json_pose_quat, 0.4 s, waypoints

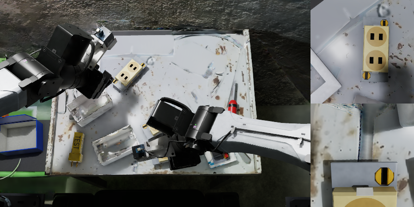R 147 -20 668, -6 26 -96, 97 22 0, 58. L 319 154 766, 39 -32 -86, -63 -78 0, 58. Camera -1 -8 1504, 31 4 -95, 1 -100 -3
{"right": {"position": [0.147, -0.020, 0.668], "rotation": [0.103, -0.618, -0.775, -0.084], "gripper": 0.058}, "left": {"position": [0.319, 0.154, 0.766], "rotation": [0.088, 0.909, -0.323, 0.248], "gripper": 0.058}}

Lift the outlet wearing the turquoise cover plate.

{"right": {"position": [0.149, -0.028, 0.730], "rotation": [0.098, -0.655, -0.744, -0.082]}, "left": {"position": [0.319, 0.153, 0.766], "rotation": [0.088, 0.909, -0.324, 0.248], "gripper": 0.059}}
